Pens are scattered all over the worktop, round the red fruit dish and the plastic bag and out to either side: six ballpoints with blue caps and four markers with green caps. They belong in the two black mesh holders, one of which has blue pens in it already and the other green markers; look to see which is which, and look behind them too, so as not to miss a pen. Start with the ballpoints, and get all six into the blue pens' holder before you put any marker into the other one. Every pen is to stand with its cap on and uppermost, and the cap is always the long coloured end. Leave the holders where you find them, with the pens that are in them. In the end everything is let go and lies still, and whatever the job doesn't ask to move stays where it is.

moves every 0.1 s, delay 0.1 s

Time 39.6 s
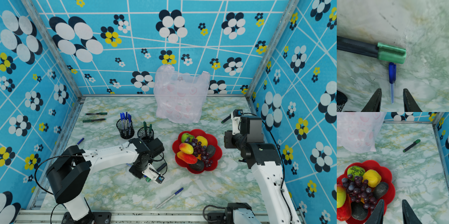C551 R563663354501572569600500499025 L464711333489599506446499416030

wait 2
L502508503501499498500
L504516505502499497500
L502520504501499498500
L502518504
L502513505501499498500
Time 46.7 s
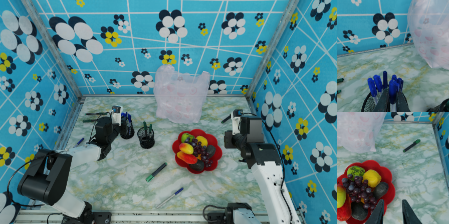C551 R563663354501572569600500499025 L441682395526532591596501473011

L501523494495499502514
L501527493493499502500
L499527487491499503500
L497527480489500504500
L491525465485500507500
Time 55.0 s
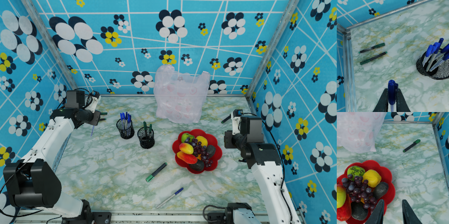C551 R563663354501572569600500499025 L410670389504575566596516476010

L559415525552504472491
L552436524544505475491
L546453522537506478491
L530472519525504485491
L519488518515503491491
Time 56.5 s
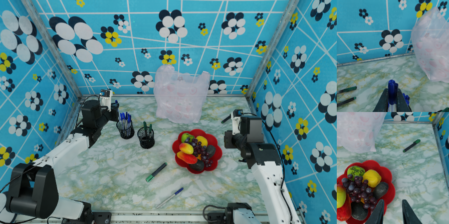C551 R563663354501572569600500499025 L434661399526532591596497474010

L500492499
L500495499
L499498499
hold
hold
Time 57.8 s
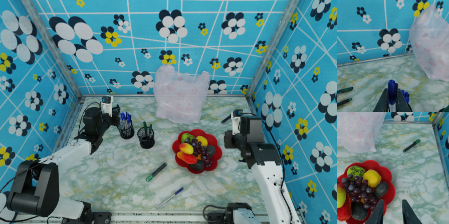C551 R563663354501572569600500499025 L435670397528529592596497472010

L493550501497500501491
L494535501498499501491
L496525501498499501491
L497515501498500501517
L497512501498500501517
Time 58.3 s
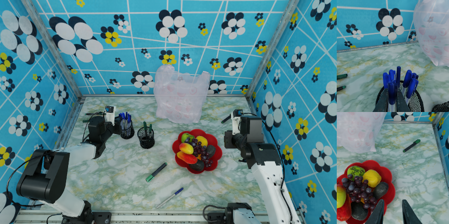C551 R563663354501572569600500499025 L433684396527534590596496472011

L497514501497500501514
L497516500496499502500
L495517493494499502500
L493517486492500503500
L492514468487500504500
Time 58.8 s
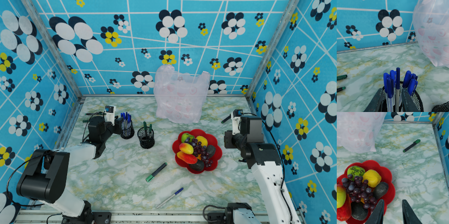C551 R563663354501572569600500499025 L433685396528534590596496472025

L492507453484501506500
L510508441479507511500
L527520434473513515500
L543538431467519520500
L548543432465522524500
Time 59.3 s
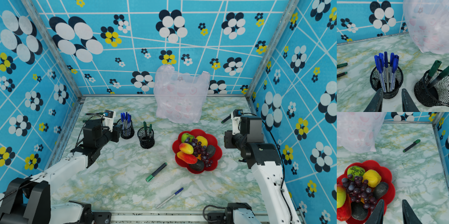C551 R563663354501572569600500499025 L436680381531543585594497467025

L546539435467524526500
L543534436470526528505
L540534436472527529506
L538538435472528531500
L536538433474529532500
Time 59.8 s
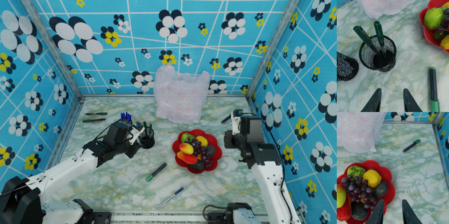C551 R563663354501572569600500499025 L464687356541577548573504432030

L535535434477529533500
L534533434480528532500
L534532436482527532500
L532536438484522531500
L532539441486518531500
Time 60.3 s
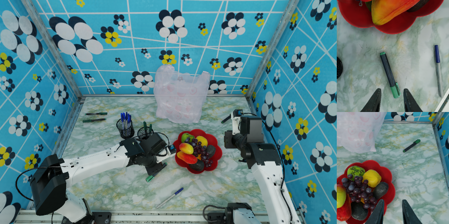C551 R563663354501572569600500499025 L488696332529595515538503408031

L528541448489511528500
L524540454491506526500
L513533468494502520500
L506526478497501516500
L493518488498500514500
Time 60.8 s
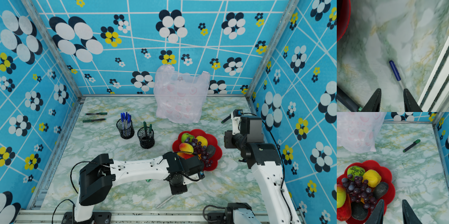C551 R563663354501572569600500499025 L508707313511599501520498402031

L487513494499499512500
L482513498499499512500
L481513497499499512500
L481513497499499512500
L481513497499499512500
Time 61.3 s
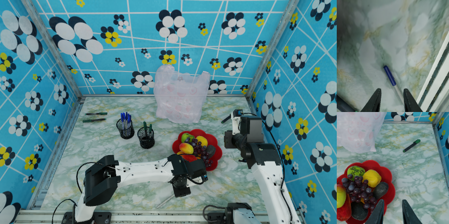C551 R563663354501572569600500499025 L510708312510600500520498402031

L483512497499499511500
L487507497499500508500
L492502498499500504500
L496499499
hold
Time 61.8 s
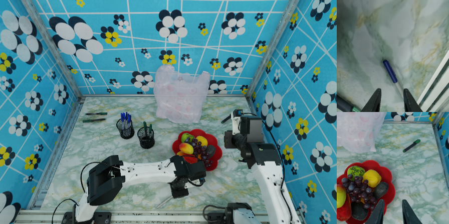C551 R563663354501572569600500499025 L506712311501600500521499402031

hold
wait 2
L503507501
L505516502501500498500
L504521501
L500526500500500500500
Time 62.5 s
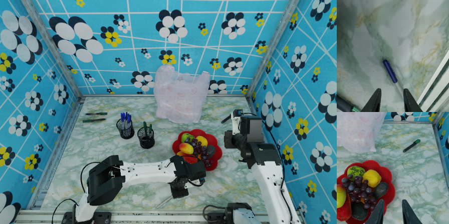C551 R563663354501572569600500499025 L507712311502600500521500402031

L498526499
L497523499499500502500
L498519499
L497517499499500502500
L495516499
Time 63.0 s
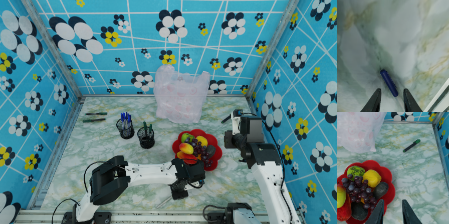C551 R563663354501572569600500499025 L507718311501600500521499402031

L493516498499500504500
L492515498499500504491
L492515498499500504491
L493514498499500503485
L492515498499500504490
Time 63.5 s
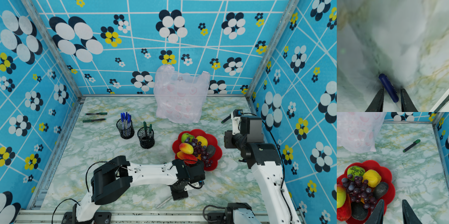C551 R563663354501572569600500499025 L507720311500600500521499402021

L491515498499500504482
L491515497499500504487
L491515497499500504491
L491515497499500504492
L491515497499500504492
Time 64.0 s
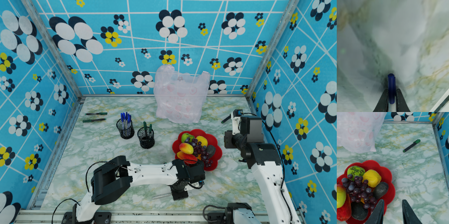C551 R563663354501572569600500499025 L507720311500600500521499402010

L491516497499500504491
L491516497499500504492
L490512497499500504492
L489509497499500505492
L489495497499500504492
L490482497499501504492
L488461504500499501492
L489442513501498496492
R493504496496494497500 L484429530505494488492
R487508492493488494500 L478425545508490482492
R472511487488476489500 L468432557510485479492
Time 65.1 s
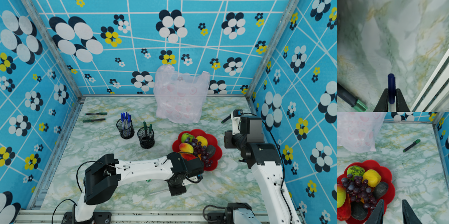C551 R562663354500573568600499501025 L503705315504600501525500403010

R458511484485466485500 L461444560511483480492
R447511483485458483500 L460454561513480480492
R443513481484454482500 L463456563515479478492
R442517479484452481500 L463455564518478476492
R442518479485451480500 L464451567521477474492
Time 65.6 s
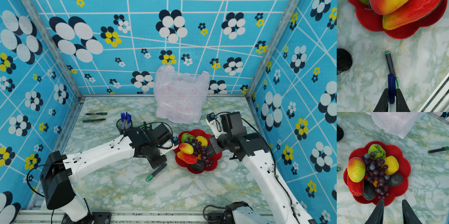C551 R544667351486584552587486546025 L485684339525595519552503415010

R443521478486450480505 L464448567524477474492
R444523477487450480505 L464446568527477473492
R445526477489451480505 L463444568530478473492
R445527477490451480500 L461441569532478474492
R447530477492452480500 L461438569534479474492
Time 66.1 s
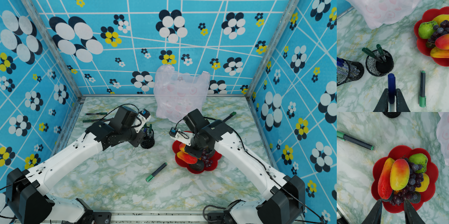C551 R517676345481595526537482591031 L466669363536578552579505439010

R448532478493453480500 L460435570537481475492
R450537477494454480500 L458439568538483477492
R450540478495455480500 L457441566539484479492
R453546478497458480505 L462456560535488483492
R455549479498460480505 L468472556530490487492
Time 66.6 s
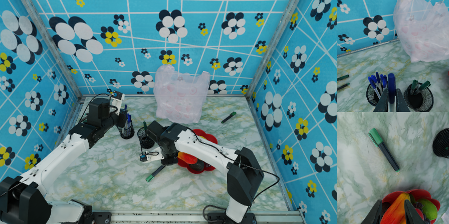C551 R492691338492599511475487596032 L445657387529548583594502466010

R461549480499465482500 L483495542519495492492
R465547482499468484500 L493509529510498496492
R477536485499477488500 L501499516509501497492
R487526487499484490500 L501487510510501497492
R499513491499491492500 L500482507510501497492
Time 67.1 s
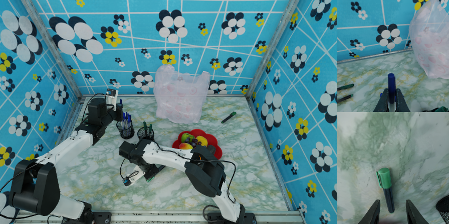C551 R473709332503600509438495578036 L439663399525539589596500474010

R504505494499495494500 L500482506510501497492
R508503495498497494500 L499483505509501498492
R509503494498497494500 L499484505508501498492
R509503494498497494500 L499486504508501498492
R510504494498498493500 L501487503507501498492
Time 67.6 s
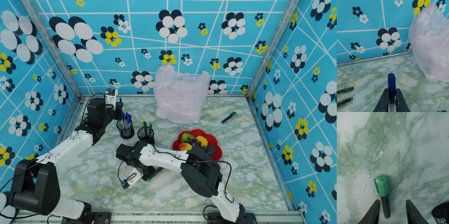C551 R471711331503599510435494576036 L438661400525536590596499473010

R510504494498498494500 L501489502505501499492
R508504494498499495500 L501491502504500500492
R506502496499499496500 L500493501
R504502497 L500495501
R503501499 L500498500
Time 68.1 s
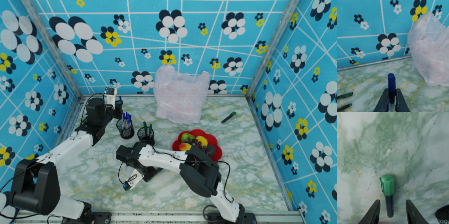C551 R473711330507599509433498574036 L439659401527531591596499472010

hold
hold
hold
R498508501500500502500 L500502500502500500492
R496517502501499502500 L500505501503500499492
R498522501 L499522499
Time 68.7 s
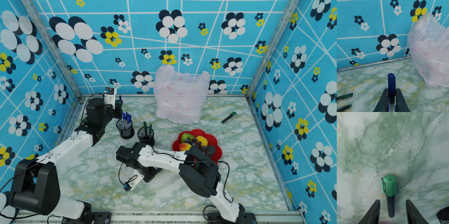C551 R473712330508599509433499574036 L439659401527530592596499472010

R501524499500499500500 L499538498
R502522499 L499553497499500501492
R501519499499499500500 L499560498497500501492
R501516499 L499554497496500501492
R502515499499499499500 L499545497497500501492
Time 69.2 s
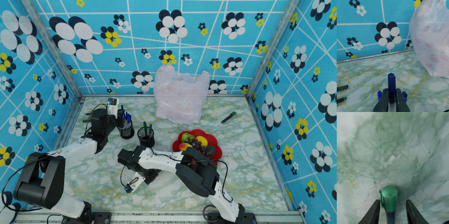C551 R473718330509599509432499573036 L438676399526532591596499472010

R503515497499500499486 L499530498498500501492
R505515497498500498486 L499523499498500501492
R505514496498500498470 L500515499498500501516
R506516495497500497477 L500512499498500501516
R507516495497500497479 L499513498497500501513
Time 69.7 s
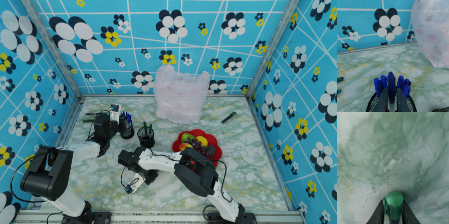C551 R473720330509599509432500573022 L438685398526534590596499473018

R507517495497500497479 L499515497496500501500
R508513495498500497479 L498515490494500502500
R509509495498500497490 L496515483492500503500
R510494496499502496490 L489507470489501507500
R511480497500503496490 L482494460488501510500
